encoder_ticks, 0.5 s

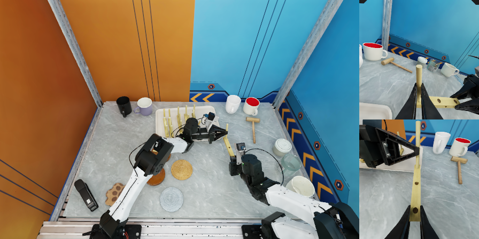R joints 24 65 16 16 13 7, 304 -207 83, 84 14 -52, 17 -98 2, 17. L joints -37 147 99 52 50 -21, 428 -177 123, 6 -100 3, -94 -5 33, 8. Camera -129 51 874, 65 0 -76, 0 -100 0
2324,2792,2236,2231,2192,2128,17,1631,3726,3170,2637,2613,1804,8

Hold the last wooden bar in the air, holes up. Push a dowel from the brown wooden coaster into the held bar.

2323,2791,2230,2252,2191,2126,0,1616,3678,3119,2608,2592,2022,0
